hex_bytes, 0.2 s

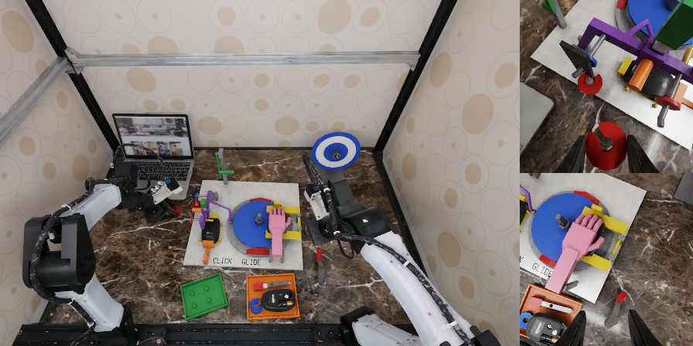R 155 678 378, -19 87 46, 93 0 38, 42. L -288 777 497, 57 78 26, 45 -3 -89, 40. Camera 879, 0 76 65, 100 0 0

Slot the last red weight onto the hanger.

8008008008008008008D580D7948EE7D982D83CA0C
